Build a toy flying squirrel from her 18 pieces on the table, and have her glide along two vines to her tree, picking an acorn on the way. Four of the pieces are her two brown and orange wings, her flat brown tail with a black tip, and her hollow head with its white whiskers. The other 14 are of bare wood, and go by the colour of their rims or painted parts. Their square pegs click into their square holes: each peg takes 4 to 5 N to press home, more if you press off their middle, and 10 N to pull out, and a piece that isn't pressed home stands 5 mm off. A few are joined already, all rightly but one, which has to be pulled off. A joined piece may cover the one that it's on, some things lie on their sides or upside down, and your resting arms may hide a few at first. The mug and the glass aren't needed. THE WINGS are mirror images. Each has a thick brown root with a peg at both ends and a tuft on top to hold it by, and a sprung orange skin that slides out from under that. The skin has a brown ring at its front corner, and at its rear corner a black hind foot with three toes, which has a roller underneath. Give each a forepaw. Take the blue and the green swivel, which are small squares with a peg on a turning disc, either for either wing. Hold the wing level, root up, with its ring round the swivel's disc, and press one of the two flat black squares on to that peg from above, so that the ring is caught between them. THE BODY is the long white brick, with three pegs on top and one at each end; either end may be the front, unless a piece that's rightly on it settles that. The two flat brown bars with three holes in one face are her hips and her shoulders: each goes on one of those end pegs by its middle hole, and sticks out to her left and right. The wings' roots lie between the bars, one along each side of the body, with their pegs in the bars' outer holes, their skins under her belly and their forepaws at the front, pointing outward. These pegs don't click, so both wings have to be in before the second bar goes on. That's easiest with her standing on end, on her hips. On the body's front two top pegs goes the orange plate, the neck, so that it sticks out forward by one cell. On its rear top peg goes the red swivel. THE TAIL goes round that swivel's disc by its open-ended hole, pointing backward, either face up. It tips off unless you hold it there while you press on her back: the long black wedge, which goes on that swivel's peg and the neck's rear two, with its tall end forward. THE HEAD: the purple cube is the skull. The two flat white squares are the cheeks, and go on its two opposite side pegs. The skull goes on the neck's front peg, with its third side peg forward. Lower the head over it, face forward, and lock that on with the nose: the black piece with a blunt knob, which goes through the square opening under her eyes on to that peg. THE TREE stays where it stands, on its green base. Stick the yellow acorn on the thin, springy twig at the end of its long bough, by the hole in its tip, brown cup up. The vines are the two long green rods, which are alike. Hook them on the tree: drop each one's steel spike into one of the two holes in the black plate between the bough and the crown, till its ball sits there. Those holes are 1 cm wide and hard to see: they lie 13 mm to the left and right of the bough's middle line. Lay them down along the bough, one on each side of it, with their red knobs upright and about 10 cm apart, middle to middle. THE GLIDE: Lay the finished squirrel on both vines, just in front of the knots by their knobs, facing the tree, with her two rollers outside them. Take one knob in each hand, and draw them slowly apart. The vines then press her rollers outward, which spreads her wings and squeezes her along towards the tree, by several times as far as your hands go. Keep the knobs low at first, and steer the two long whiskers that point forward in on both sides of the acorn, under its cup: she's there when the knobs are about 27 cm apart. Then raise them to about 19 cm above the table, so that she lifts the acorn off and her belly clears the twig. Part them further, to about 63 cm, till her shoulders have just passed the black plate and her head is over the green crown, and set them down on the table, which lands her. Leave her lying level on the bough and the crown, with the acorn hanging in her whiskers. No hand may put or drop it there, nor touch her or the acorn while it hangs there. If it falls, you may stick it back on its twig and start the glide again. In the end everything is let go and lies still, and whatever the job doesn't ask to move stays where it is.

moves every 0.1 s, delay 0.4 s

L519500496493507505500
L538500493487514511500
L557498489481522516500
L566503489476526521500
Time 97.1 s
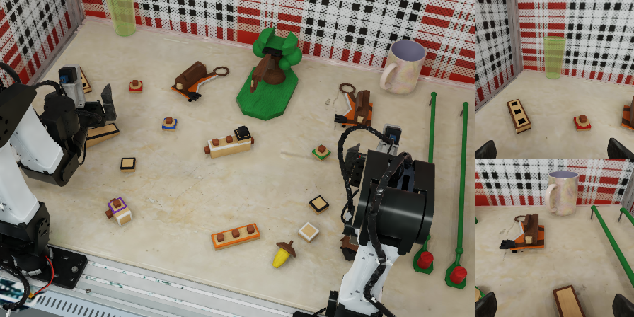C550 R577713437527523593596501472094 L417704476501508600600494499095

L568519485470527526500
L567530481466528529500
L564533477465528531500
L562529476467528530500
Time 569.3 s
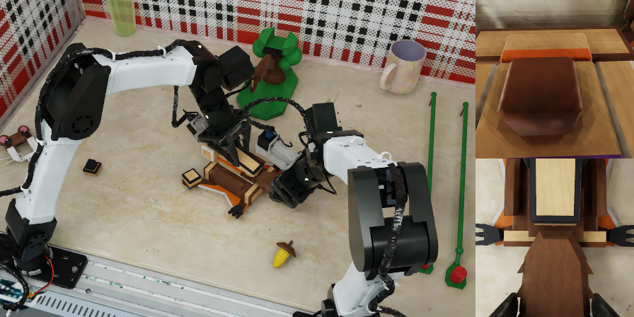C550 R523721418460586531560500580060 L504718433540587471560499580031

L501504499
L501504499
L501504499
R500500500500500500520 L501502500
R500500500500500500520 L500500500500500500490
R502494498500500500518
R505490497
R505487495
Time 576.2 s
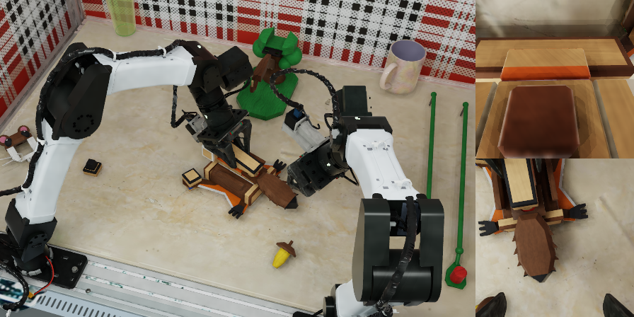C550 R536705417468586540578500563079 L503719434539587470559500580044

R508499497500507498500 L495495488530513539500
R506498498501505498500 L485503490522508533500
R506497499501504497500 L477503498514503524500
R506497499501503497500 L472497503508499515500
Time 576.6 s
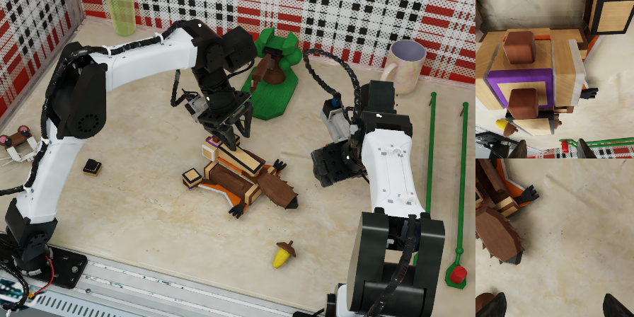C550 R548701416482588544593501536079 L504709438533592479562496579044

R505497499501503497500 L478491509506497508500
R505497500502503498500 L487490506505498504500
R505497500502503498500 L491490503504498502500
R505497500502503498500 L493490501504499502500
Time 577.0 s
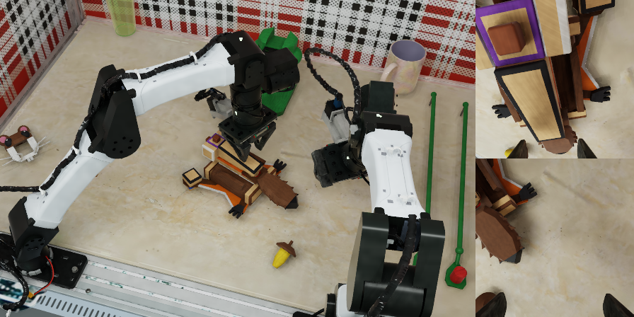C550 R548701415483588543594502534079 L507711432507600494572499569044

R505497500502502498500 L494490501504499502500
R505497500502502498500 L494490501504499502500
R505497500502502498500 L494490501504499501500
R505497500502502498500 L495490501504499501500
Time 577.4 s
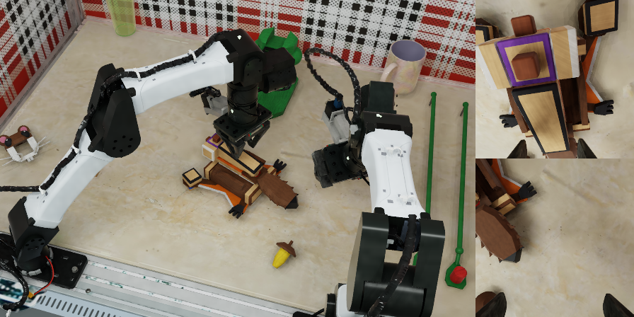C550 R548701415483589543594502534079 L504711434503600496572501570044

R505497500502502498500 L495490501503499501500
R505497500502502498500 L495490501503499501500
R504498501501502498500 L495490501503499501500
R502500501 L496490501504499500500
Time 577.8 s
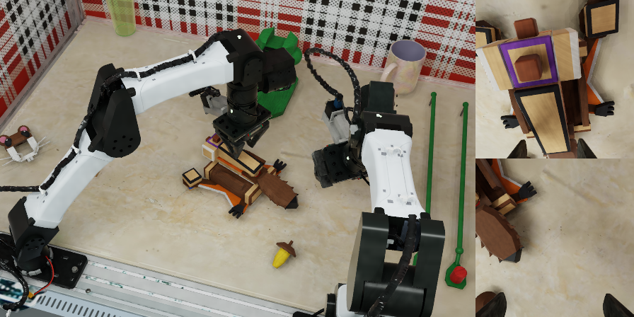C550 R548701415483589543594502534079 L504711434502600496572501570044

L496490501504499500500
L497491501503499500500
L497491501503499500500
L497490500503499500500
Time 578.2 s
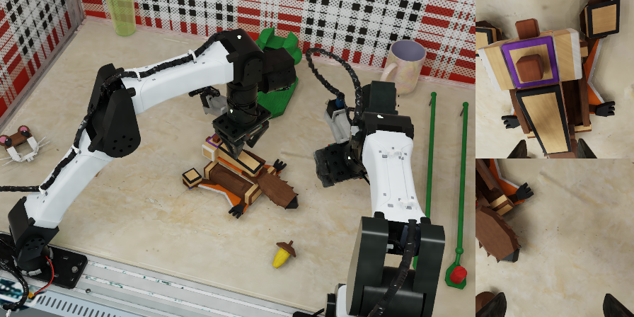C550 R549700415485588545595500533079 L504711434501600496572502570044

L497490500503499500500
L497491500503499500500
L497490500503499500500
L497490500503499500500
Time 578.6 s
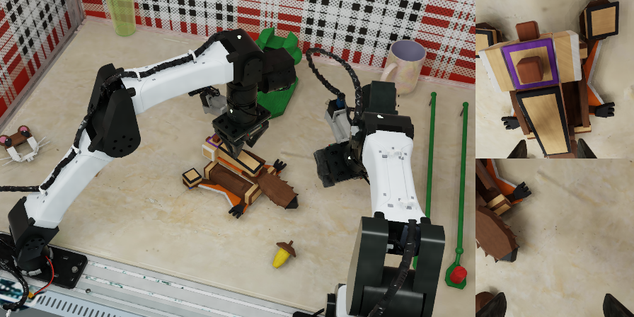C550 R550700415486588545595500532079 L503711434501600497572502570044

L497490500503499500500
L497490500503499500500
L497494500503499500462
L498497500502499499462
L499502500502499499481
L500504500
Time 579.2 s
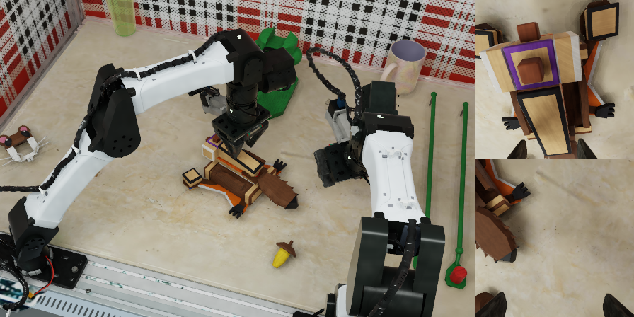C550 R550700415486588545595499531079 L503711434501600497571502570044

L502502500503500497500
L503503501502500497500
L503504501
L502505501
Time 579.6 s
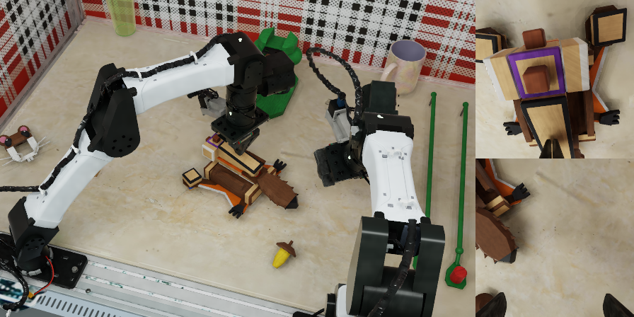C550 R550700415486588545595499531079 L502713434498600497571503571003

L498522498499500504500
L493539496497500508500
L488554493494500513500
L483569491492500517500
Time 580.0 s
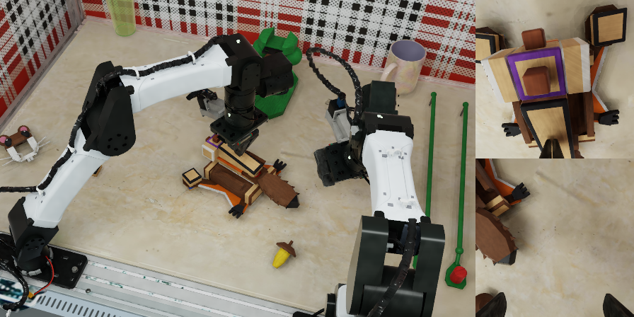C550 R550701415486588545595499531079 L502713434500600498571502571003

L482574490491500519500
L478580488490500521500
L479578488490500521500
L479577488490500520500
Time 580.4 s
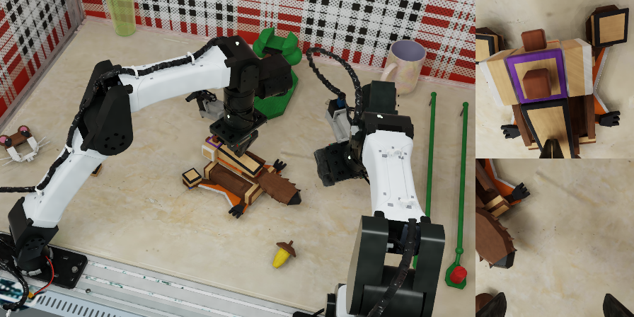C550 R550701415486588545595499531079 L502714434500600498571501571003

L488548493494500512500
L496524498498500506500
L500513499499500503500
L503499501501500499500
